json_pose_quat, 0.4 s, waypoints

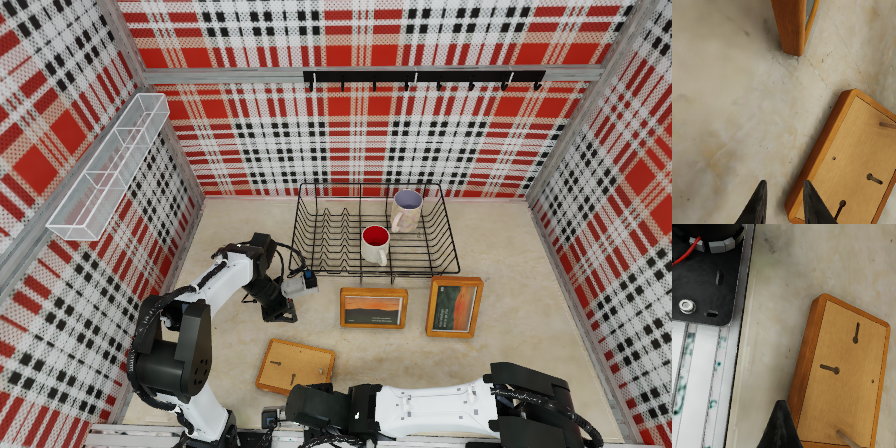R 74 145 72, 22 55 -81, 94 10 32, 0. L 283 187 82, -7 -43 -90, -92 -31 22, 27. Camera -91 42 887, 64 4 -77, 4 -100 -2
{"right": {"position": [0.074, 0.145, 0.072], "rotation": [0.093, -0.603, -0.735, -0.297], "gripper": 0.000}, "left": {"position": [0.283, 0.187, 0.082], "rotation": [0.204, 0.803, -0.552, 0.094], "gripper": 0.027}}

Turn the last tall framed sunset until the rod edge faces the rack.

{"right": {"position": [0.080, 0.150, 0.036], "rotation": [0.101, -0.593, -0.741, -0.300]}, "left": {"position": [0.278, 0.187, 0.047], "rotation": [0.301, 0.754, -0.572, 0.116], "gripper": 0.028}}
